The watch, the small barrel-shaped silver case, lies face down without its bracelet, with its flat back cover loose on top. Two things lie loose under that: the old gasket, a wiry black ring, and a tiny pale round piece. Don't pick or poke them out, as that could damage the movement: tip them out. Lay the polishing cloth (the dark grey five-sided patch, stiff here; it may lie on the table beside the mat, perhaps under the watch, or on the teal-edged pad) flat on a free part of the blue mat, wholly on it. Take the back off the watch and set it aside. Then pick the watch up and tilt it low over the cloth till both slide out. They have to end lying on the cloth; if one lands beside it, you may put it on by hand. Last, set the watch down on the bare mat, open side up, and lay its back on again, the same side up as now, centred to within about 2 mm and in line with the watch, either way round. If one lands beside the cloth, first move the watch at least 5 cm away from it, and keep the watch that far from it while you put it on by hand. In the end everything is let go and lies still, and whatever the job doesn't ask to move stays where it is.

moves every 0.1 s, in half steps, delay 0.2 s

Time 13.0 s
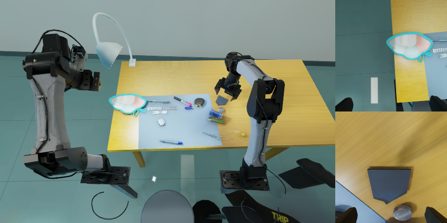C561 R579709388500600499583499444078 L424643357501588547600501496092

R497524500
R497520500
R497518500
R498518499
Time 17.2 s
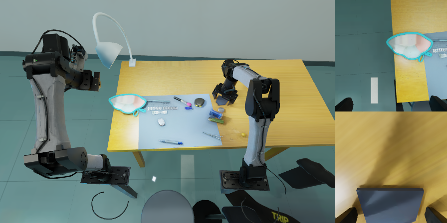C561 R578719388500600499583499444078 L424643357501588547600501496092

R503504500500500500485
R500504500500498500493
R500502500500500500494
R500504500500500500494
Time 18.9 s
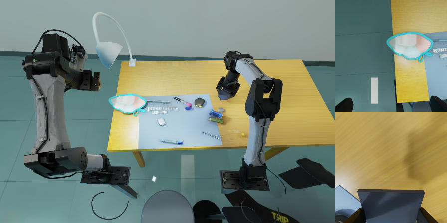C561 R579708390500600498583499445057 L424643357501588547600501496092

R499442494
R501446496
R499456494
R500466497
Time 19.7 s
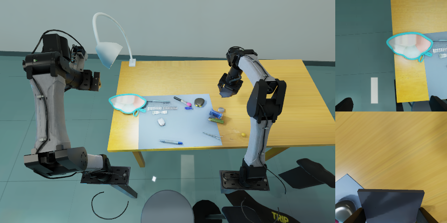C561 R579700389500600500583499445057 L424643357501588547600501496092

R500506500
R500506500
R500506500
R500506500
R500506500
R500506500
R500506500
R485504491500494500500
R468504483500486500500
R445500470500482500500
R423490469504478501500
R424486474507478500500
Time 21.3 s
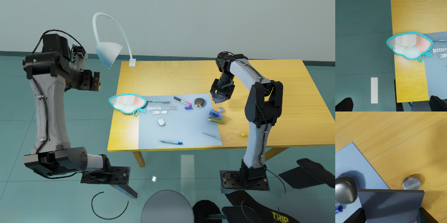C561 R567701380501600497589498455057 L424643357501588547600501496092

R420494469506486502500
R429494468506488502500
R426492468506488502500
R423494466506488502500
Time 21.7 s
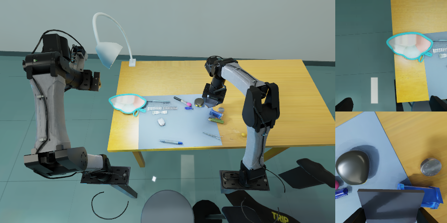C561 R556702374501600497593498463057 L424643357501588547600501496092

R428494469504488501500
R424496464504488501500
R422496463504488501500
R430496464503490502500
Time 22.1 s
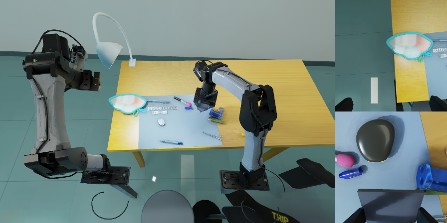C561 R545701368501600498596498471057 L424643357501588547600501496092

R427500464503488502500
R425504463503488502500
R431506465503488502500
R430524464502488501500
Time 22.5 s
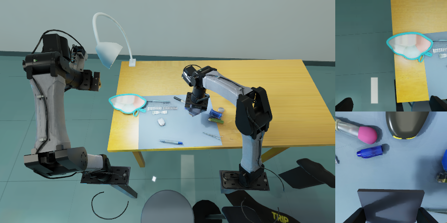C561 R533702361501600499598499479057 L424643357501588547600501496092

R432540463502488501500
R440546469500488500500
R454560477500488500500
R466568489498490499500
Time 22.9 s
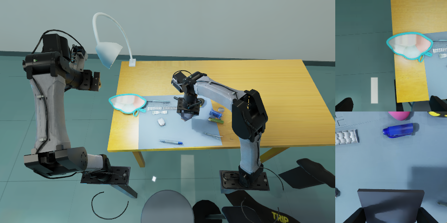C561 R524703356500600500599500486057 L424643357501588547600501496092

R477576490497490498500
R479574491497490498500
R479562491497490498500
R482554494497490498500
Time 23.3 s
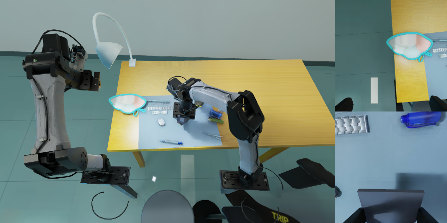C561 R520709354499600501599501490057 L424643357501588547600501496092

R485552496497490498500
R490552493495490496500
R492552491495490496500
R492548491495490496500
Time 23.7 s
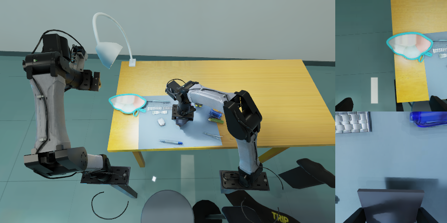C561 R519712354499600502600501491057 L424643357501588547600501496092

R492548491495492496500
R492548491495492496500
R493544490495492496500
R494540488494492495500
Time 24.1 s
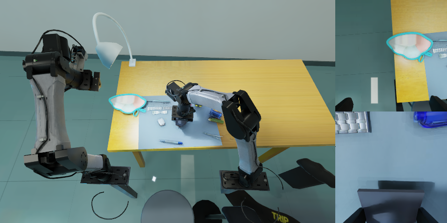C561 R518715354498600502600502492057 L424643357501588547600501496092

R494536488495492496500
R493534490495492496500
R493534490494492495500
R493532490494492495500
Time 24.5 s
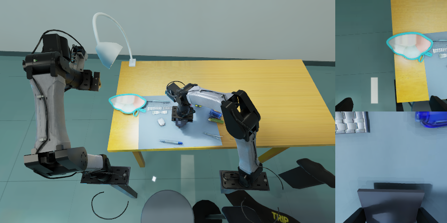C561 R518716354498600502600502492057 L424643357501588547600501496092

R495528491495494496500
R494512495
R496508499
R496508499
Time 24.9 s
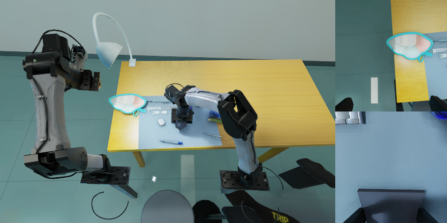C561 R518719353501600500600499494057 L424643357501588547600501496092

R496508499
R496508499
R497508498
R497508498
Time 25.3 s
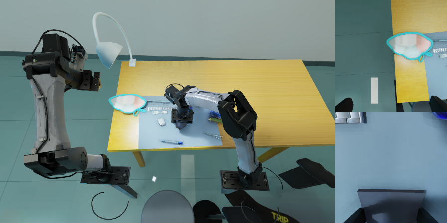C561 R518719353501600500600499495057 L424643357501588547600501496092

R498506496
R498506496
R498506496
R498506496
R500504497
R501500498
R498500499498500499514
R498500499498500499513
R500500500500500500509
R509502502
R509502502
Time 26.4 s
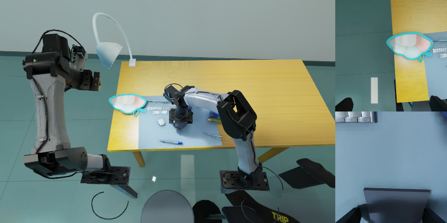C561 R517719353500600500600500496069 L424643357501588547600501496092

R509502502
R509474502 L499520494
R507446500 L499540489
R507432500 L496564482499504502500
R506418502 L495566481505508504500
R507416500 L492560484509510505500
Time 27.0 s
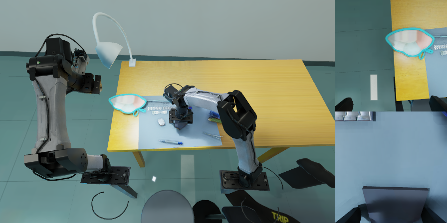C561 R517718353500600500600500496069 L424649356502590543600500495092

R510426497 L494562488508516506500
R511434499 L496564492505524506500
R508438499 L499570492504528505500
R506440502 L501544498505524504500
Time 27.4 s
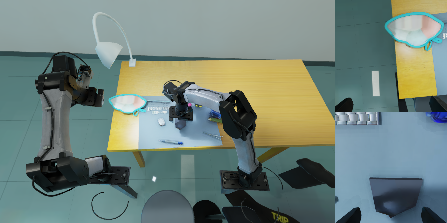C561 R517714353502600498600498496069 L423662350501592539600502492092

R508426503505502504500 L505544496505526504500
R512416501506502505500 L508550496505528504500
R514404501506502505500 L511572486502530504500
R513410500506502505500 L510550490503524502500
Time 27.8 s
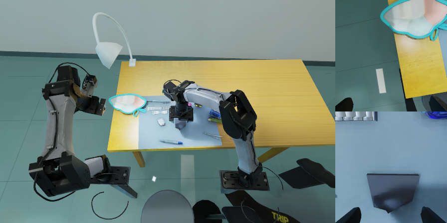C561 R517712352503600497600497496069 L422673348502593535598505481092

R533408493508500506500 L516546495504524501472
R555408481508500506500 L523550500506526502472
R575408472508502506500 L532570492500530503486
R567424478505502504500 L528550494502524501500
